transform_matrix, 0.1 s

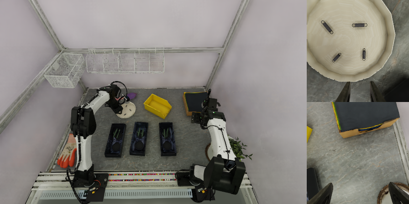R 304 -372 164, 47 -12 -88, -22 -98 1, 91. L 447 191 64, 8 -13 -99, -79 -62 1, 29. Camera -121 -68 877, 63 0 -78, -1 -100 -1
right matrix: 0.857 -0.217 0.467 0.304 -0.185 -0.976 -0.116 -0.372 0.481 0.013 -0.877 0.164; gripper: 0.091
left matrix: 0.610 -0.788 0.085 0.447 -0.778 -0.615 -0.128 0.191 0.153 0.012 -0.988 0.064; gripper: 0.029

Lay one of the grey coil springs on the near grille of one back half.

right matrix: 0.858 -0.216 0.465 0.304 -0.183 -0.976 -0.116 -0.372 0.479 0.015 -0.878 0.164
left matrix: 0.619 -0.779 0.096 0.452 -0.768 -0.627 -0.134 0.185 0.165 0.009 -0.986 0.059
